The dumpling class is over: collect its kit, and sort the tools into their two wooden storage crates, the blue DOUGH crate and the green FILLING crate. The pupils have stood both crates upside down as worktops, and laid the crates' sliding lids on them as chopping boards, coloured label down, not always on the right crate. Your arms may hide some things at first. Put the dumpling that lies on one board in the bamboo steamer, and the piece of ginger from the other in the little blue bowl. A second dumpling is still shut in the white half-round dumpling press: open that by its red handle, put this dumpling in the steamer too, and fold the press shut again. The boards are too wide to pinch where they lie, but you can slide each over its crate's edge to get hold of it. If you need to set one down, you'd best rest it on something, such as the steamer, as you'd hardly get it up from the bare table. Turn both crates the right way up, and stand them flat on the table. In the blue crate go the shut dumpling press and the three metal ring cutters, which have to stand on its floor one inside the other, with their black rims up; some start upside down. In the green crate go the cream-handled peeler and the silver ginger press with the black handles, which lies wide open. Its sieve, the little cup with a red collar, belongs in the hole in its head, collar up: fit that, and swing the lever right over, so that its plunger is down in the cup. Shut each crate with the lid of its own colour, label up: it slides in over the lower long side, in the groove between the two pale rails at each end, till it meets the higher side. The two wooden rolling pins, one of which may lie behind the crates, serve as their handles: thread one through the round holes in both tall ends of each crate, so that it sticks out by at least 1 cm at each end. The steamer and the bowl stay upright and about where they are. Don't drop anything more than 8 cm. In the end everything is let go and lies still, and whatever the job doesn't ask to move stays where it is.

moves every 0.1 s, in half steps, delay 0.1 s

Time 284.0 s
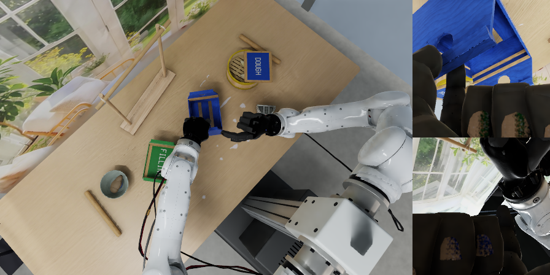C579 R523721300413543475544590500061e647698311 L504744309543590503490501599009e476687191

L502524524499504510494
L503522520500504506494
L501518516500504506494
L499516512500502506494
L501512512502502506494
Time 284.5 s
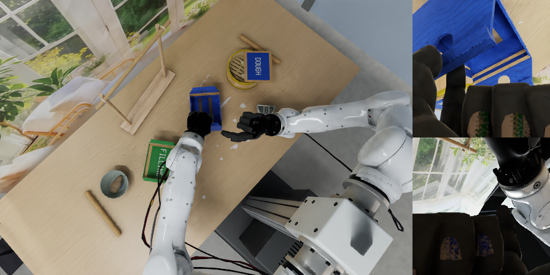C579 R523721300413543475544590500062e647698311 L505749314537593502493501600009e478689197

L501512510
L499512510500502504494
L499512510
L499508508500502504494
L498504504
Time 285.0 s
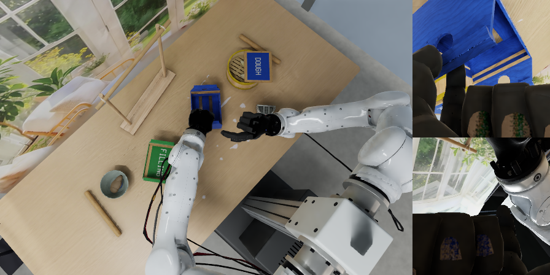C579 R523721300413543475544590500062e647698311 L506751316534594502495500600009e479690200

hold
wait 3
L498510500500498500494
L496516500
L498516498
L500514498
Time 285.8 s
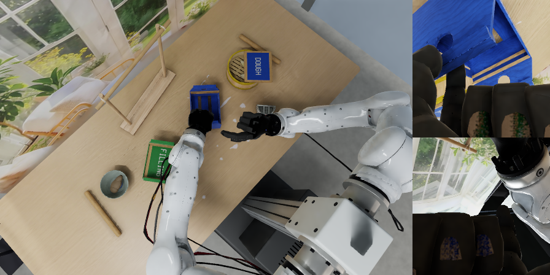C579 R523721300413543475544590500062e647698311 L505753316534594502494500600009e480691201

L502514500
L502518500
L500518498
L500518498
L500512500
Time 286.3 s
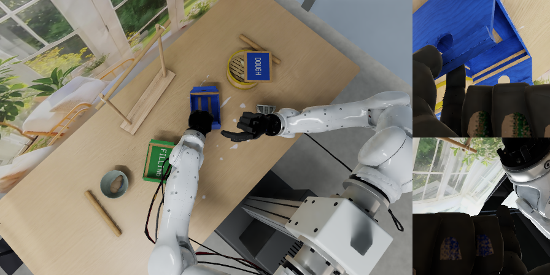C579 R523721300413543475544590500062e648698311 L505757317534594503494499600009e481692201

L502506500
L500506496
L500506496
L500506496
L500506496
L500504496
L500504496
L500504496
R519520511495498486500 L500504496498498500518
R539538522492496471500 L500504496498498500518
R548548527492494465495 L496490496498500500510
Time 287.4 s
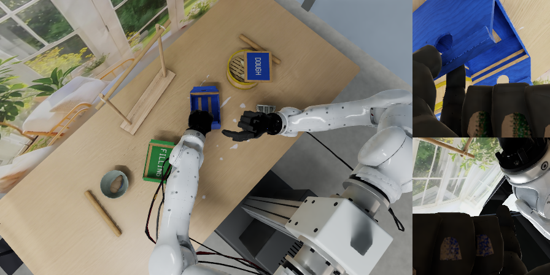C579 R526725303418550472553585497062e650694312 L505758316534594502493500600019e481691201

R547546525490494465495 L492468499
R531530518493496478500 L494468504
R531530516493496480500 L492460503
R541540523490494471500 L488448501
R531532520495496478500 L488454505
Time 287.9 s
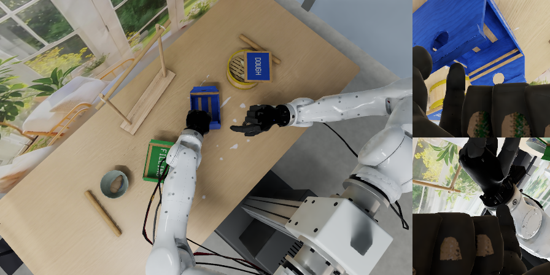C579 R537736309436567463574567494059e655683317 L502750316534594502493501600020e479689200

R531532520495496478493 L498476504
R541544523490494469493 L504492500
R533534522496496476500 L504494500
R531534522495496478500 L504494500
R541542525492496469500 L504494500
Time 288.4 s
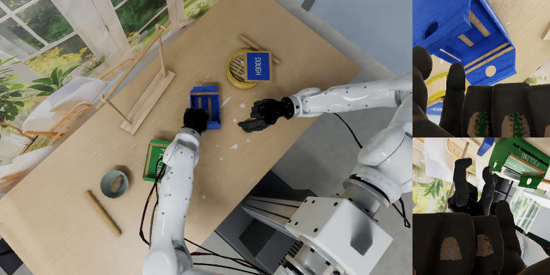C579 R544743313452576456586551494052e656676320 L501748316534594502493501600020e478688200

R533534524495498478500 L504494500
R531532522493496478494 L502496500
R541544525490494469494
R532532526495498478500
R533532524495498478500
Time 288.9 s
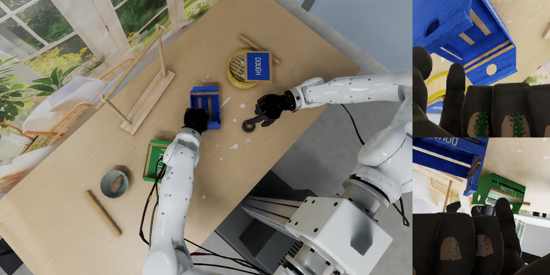C579 R554753318474582448596528495046e656672321 L502748316534594502494500600021e478688199

R541544525492494469500
R530532526495496478500
R527528524495498482493
R531534520493498478493
R531534522493498478500
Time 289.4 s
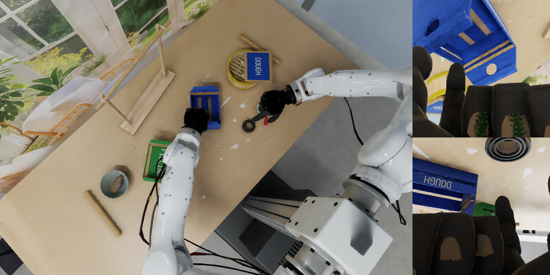C579 R562761323492582443600508497039e655673322 L502748316534594502494500600021e478688199

R515518513497498488500
R513516513499498490500
R515518511497498488500
R515518511497500488500
R511514509497500492500
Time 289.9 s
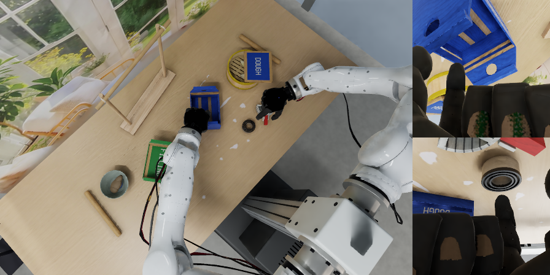C579 R566765326502580440600496499039e654675322 L502748316534594502494500600021e478688199

R510512507498498494500
R509512509499498492500
R510512507499500492500
R510512507498500494500
R508510504
